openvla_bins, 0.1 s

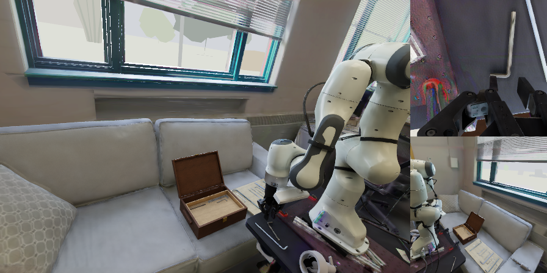R 278 343 850, -3 95 32, -95 7 -31, 27. Camera 991, 16 -89 -43

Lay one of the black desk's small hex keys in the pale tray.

128 132 125 127 128 128 83
